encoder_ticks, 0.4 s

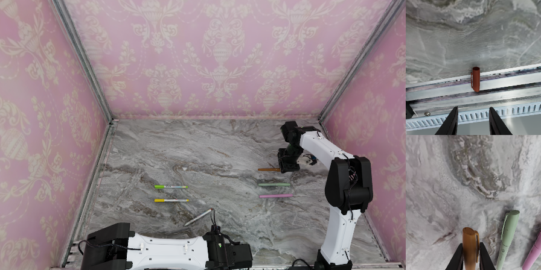R joints 6 120 95 -64 0 96, 399 -264 46, 0 0 -100, -100 1 0, 17. L joints -85 84 54 -60 0 -73, 21 71 61, 0 0 -100, -19 -98 0, 34. Camera -93 111 891, 63 -3 -78, -2 -100 2
2112,3416,3127,1318,2047,3141,17,1084,3009,2667,1366,2046,1216,34

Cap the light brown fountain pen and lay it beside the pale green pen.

2112,3433,3080,1385,2048,3138,10,1111,3062,2603,1482,2047,1230,33
